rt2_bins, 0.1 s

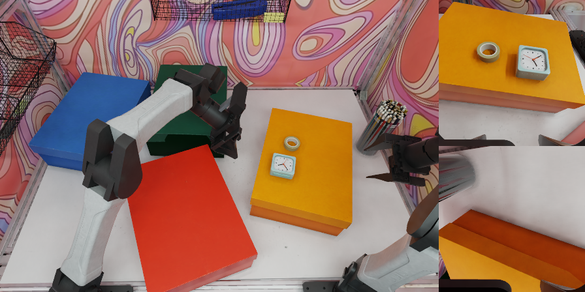R 291 -400 158, 34 22 -92, -94 9 -33, 71. L 367 -53 135, -21 -75 -63, -98 18 11, 70. Camera -110 3 768, 60 -1 -80, -2 -100 1

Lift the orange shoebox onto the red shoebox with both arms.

0 128 128 120 133 132 122 9 129 120 123 127 124 123 10
